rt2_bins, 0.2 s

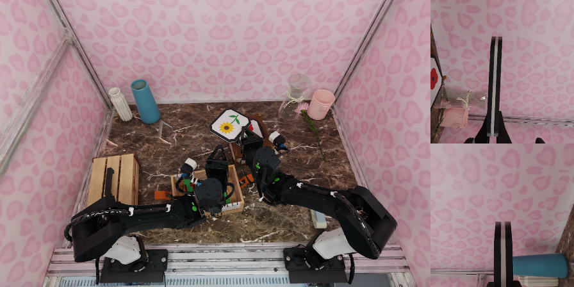R 369 -74 261, 98 21 -2, -1 -1 -100, 12. L 277 12 271, 99 -15 1, 0 6 100, 43. Camera -136 20 940, 55 1 -83, -1 -100 -2

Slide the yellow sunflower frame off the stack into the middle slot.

0 128 128 128 128 128 128 255 128 128 128 129 129 128 132
